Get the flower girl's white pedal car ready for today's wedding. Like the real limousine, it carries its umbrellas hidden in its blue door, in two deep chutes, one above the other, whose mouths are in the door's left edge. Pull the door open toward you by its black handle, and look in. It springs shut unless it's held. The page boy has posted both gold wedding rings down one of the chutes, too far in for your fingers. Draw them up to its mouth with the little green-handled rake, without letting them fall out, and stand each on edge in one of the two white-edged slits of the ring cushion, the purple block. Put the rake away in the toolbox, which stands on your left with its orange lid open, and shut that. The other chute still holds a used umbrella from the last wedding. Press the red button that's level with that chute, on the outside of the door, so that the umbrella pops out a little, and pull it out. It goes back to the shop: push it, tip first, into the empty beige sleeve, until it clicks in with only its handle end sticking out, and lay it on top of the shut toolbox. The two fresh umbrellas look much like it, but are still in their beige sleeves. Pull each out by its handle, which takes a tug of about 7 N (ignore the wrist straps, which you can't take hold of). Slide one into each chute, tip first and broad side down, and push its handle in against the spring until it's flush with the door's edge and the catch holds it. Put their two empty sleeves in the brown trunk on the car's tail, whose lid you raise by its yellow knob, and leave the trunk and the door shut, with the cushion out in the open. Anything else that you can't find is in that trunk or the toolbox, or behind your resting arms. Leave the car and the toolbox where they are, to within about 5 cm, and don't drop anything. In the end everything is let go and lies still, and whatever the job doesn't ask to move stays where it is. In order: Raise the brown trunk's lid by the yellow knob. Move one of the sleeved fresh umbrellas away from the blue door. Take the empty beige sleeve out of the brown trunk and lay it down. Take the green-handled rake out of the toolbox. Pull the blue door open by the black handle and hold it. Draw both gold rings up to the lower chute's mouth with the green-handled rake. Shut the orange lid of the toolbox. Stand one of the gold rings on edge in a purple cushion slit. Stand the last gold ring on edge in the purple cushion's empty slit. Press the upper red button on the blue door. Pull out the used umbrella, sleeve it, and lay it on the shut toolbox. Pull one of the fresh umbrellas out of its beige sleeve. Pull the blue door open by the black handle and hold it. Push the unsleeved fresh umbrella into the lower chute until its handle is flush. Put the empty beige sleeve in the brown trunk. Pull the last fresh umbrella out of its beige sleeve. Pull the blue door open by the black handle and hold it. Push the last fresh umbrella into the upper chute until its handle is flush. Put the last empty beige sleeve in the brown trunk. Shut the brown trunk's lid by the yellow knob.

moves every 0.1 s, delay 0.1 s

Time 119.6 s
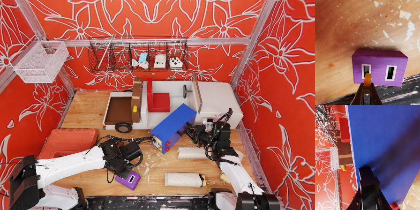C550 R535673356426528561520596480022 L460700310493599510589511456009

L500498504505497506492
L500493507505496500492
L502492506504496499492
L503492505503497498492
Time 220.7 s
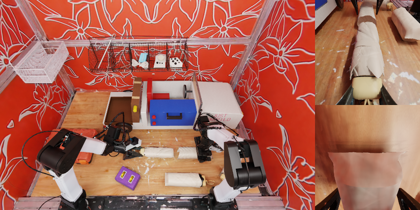C550 R558714340496600498501498400086 L481711340589545499500499400034

R501500502
R501500502
R501500502
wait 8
R500500500500500499460
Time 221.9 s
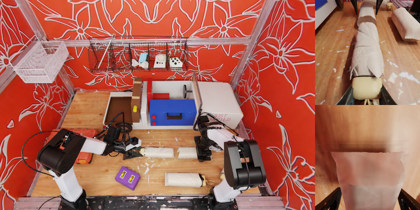C550 R558714341496600499501499400086 L481710340589545499500499400034

R500500500500500499460
R500500500500500500460
R501500500500501500460
R501500500500500499460
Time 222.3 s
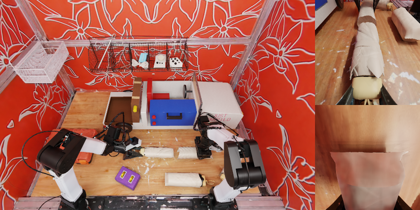C550 R558714341496600499501499400058 L481710340589545499500499400034

R501500500500500499460
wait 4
R501500500 L507502503500497501490
R500500500 L514503506500495502490
L518504506500495502490
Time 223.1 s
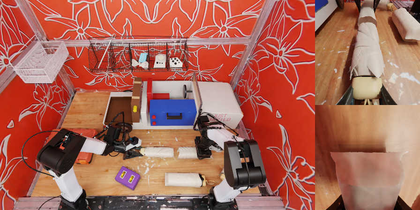C550 R558714341496600499501499400058 L482710341590544500500500400034

L521506504500495503490
L520506506500496503490
L520506509500496502490
L519506509500496502490
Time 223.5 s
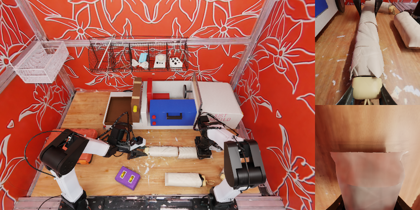C550 R558714341496600499501499400058 L489709341590544502501501400034

L518507508500496502490
L518508505500497503490
L518509504500497503490
L518508504501497503490
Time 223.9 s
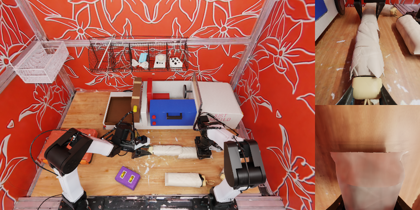C550 R558714341496600499501499400058 L494708342590544501501502400034

L518509505501496502490
L518508505501496502490
L519508505501497502490
R496502498 L519507505501497502490
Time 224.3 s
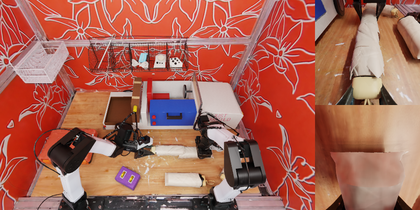C550 R560713341499600499500499400058 L497709342590544502501502400034

R494502498500499503490 L517507504501497502490
R493502498500499504490 L515506503501497502490
R492502498500499505490 L512507501500497502490
R491502498499499505490 L510508499499498503490
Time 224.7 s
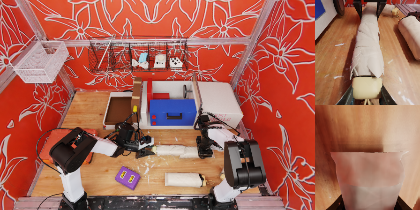C550 R561713341501600499499499400058 L498709342590544502502502400034

R491502498500498505490 L509510497498499503490
R490502498500498505490 L507511495498499504490
R490502498500498505490 L507511495498499504490
R490502498500498505490 L507511495498499504490
R490502498500498505490 L507511495498499504490
R490502498500498505490 L507511495498499504490
R490502498500498505490 L507511495498499503490
R490502498499498505490 L507511495498499503490
R490502498500498505490 L507511495498499503490
R490502498500498505490 L507510495498499503490
R490502498500498505490 L507510495498499503490
R490502498500498505490 L507510495498499503490
R490502498499498505490 L506510495498499503490
R490502498500498505490 L507510495498500503490
R490502498500498505490 L507510495498500503490
R490502498500498505490 L506510495498500503490
R494501499500499503490 L521511498499498503490
R498500499500500501490 L536513501499495504490
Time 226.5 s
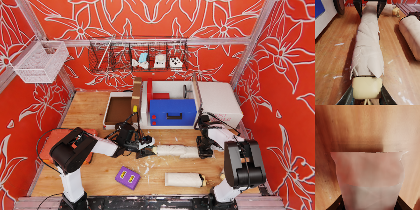C550 R561713341501600499499499400058 L498709342589545502502501400034

R499500500500500500490 L543513503499494504490
R493501499 L551510502500495503490
R484504498499497506490 L556504501502496501490
R488505496499498505490 L553498503503496499490
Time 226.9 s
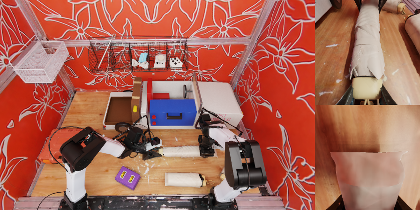C550 R563712342506600500498500400058 L509713341587549503504498400034

R491504498499499505490 L545499505502496498490
R492503498499499505490 L544500504502497498490
R492503498500499505490 L547500502502498498490
R485503499500498508490 L546492501503498496490
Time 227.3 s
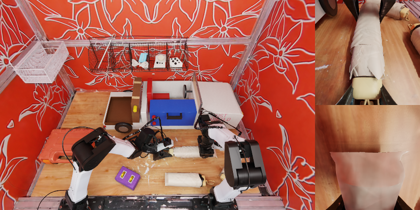C550 R563712342505600500498500400058 L522713341588548502503500400034

R479502499500498511490 L542485500505499494490
R473502499500498513490 L537479499506499492490
R474501500500498513490 L534476499507501491490
R478501501500499512490 L527477501507501491490
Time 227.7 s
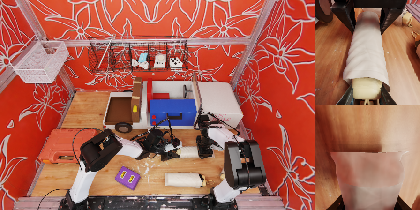C550 R560712341501600499501499400058 L532713340588547503503500400034

R479501501500499511490 L524477502507501491490
R478501501500499512490 L522477501507501491490
R478500500501499512490 L522476501507501490490
R484500500501500509490 L515485501505500494490
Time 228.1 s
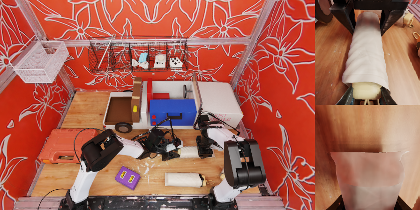C550 R561713341502600499500499400058 L532713340588548503503500400034

R489500499500500507490 L509493501504499496490
R493500499500501505490 L505499502502498498490
R496501499500501503490 L501504502501498500490
R498501499500501502490 L499507502500497501490
R500501499500501501490 L496510502500497503490
L496511502500497503490
L496511502500497503490
L496511502500497503490
L495508502500498502490
L495505502500499501490
L494502502
L494499503500501500490
L493496503
L494496502
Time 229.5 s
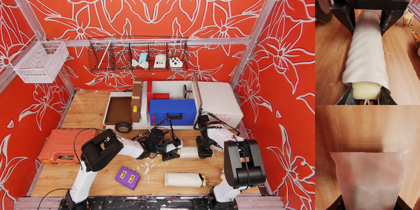C550 R560713341501600499500499400058 L532714340588548502503499400034

L496496501
L496496501
L496496502
L496496502
L496496501
L496496501
L496496501
L496496502
L496496502
L497496501
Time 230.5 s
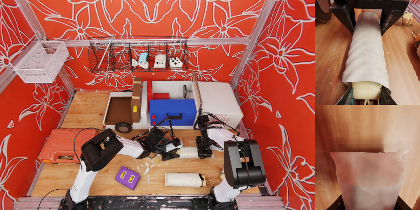C550 R560713341500600499500499400058 L532714340588548501502498400034

L497496501
L497496501
R501499500500500499522 L497496501
R501499500500500499522 L497496501
R501499500500500499519 L497496501
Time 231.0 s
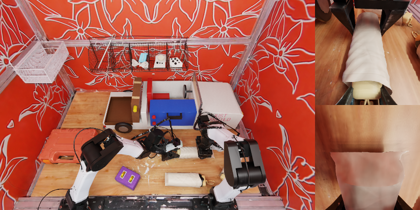C550 R560713341500600499500499400068 L531714340588548501502498400034

L497496501
L497495501
L497496502
L498496502
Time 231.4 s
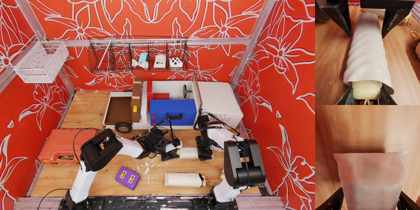C550 R560713341500600499499499400078 L531714340587549501502498400034

L499496503
R502485497499498499500 L499496503
R503470494498496499500 L499496503
R504457492498495499500 L499496503
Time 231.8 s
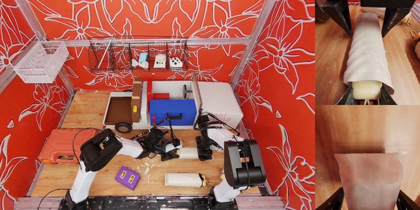C550 R560712341500600498500498400078 L531714340587549500502498400034

R503462491498495499500 L500496503
R509475491497490499509 L485492501501501498490
R514488492496486499509 L471488499501502498490
R518491498498483499505 L460485497501503498490
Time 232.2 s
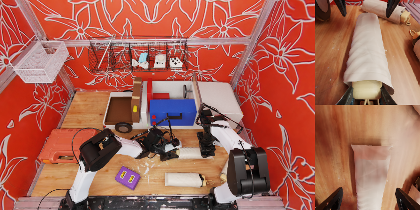C550 R561701341500600500505500400084 L528714339587549500501498400034

R515491501500484499500 L470484499502503497490
R518492502501482499500 L475477499502503497490
R523494501501480500500 L475473497501502498490
R526494501501479500500 L471473496499501500490
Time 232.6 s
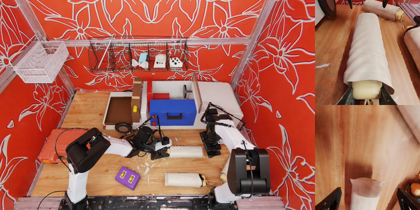C550 R566700340500600499517499402087 L517709339587549500501498400034

R528494501500476500500 L469471501500495500490
R528495500500474500500 L469473505500489500490
R525496499500476500500 L472480504499488501490
R528499497498475501500 L469483506500482500490
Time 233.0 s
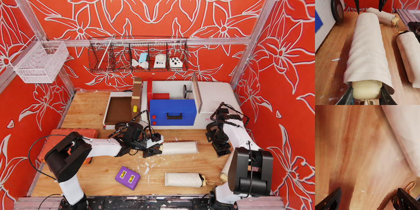C550 R576699340500600499534499406087 L507698339588547505506499400034

R530500496498473501500 L465484509501478499490
R525500498498477501500 L471490509502480499490
R522501497498477502500 L471490509502479499490
R522501497498477502500 L469491508501479500490
